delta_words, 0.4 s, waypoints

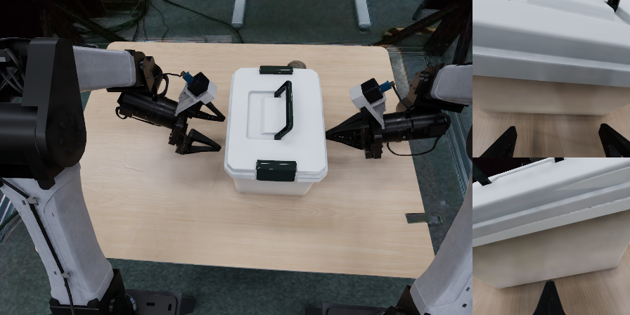R 179 518 303, -95 31 6, 14 25 96, 0. L -60 515 315, 88 44 -15, -7 -19 -98, 84. Camera 584, -3 90 44, 100 4 0

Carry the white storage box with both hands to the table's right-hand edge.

R left 22 away 1 ccw 1 L right 24 up 2 near 3 tipaway 0 open 1
